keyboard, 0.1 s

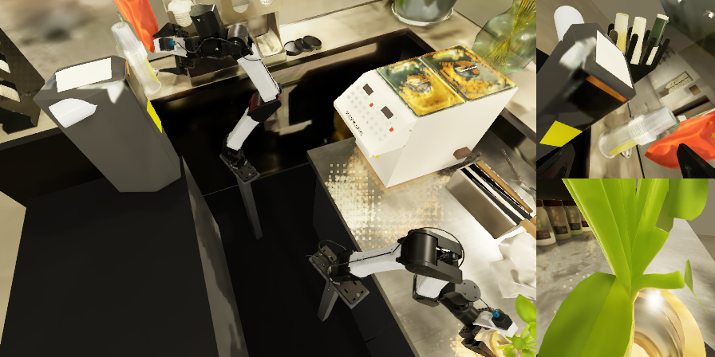R 560 975 76, 64 11 -76, -77 -1 -64, 84. L -366 500 818, -99 14 8, -5 -75 66, 94. Camera 1058, -7 82 56, 100 8 0

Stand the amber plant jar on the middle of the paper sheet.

R> x40 L> d2 k1
